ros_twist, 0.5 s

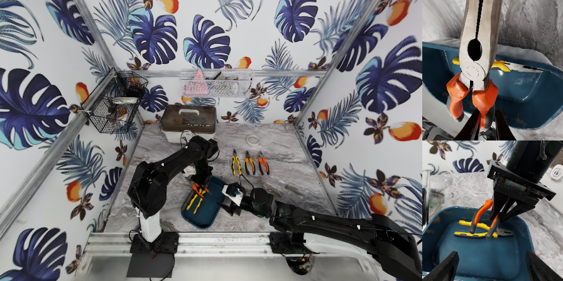R 162 11 150, 41 84 -37, 91 -40 11, 76. L 218 94 111, -33 -5 -94, 86 -43 -27, 15. Camera -53 60 802, 62 0 -78, 0 -100 0

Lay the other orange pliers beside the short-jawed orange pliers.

right_twist: {linear: {x: 0.000, y: 0.001, z: -0.002}, angular: {x: 0.00, y: 0.00, z: 0.00}}
right_gripper: {position: 0.076}
left_twist: {linear: {x: 0.005, y: 0.002, z: 0.000}, angular: {x: 0.00, y: 0.00, z: 0.08}}
left_gripper: {position: 0.000}
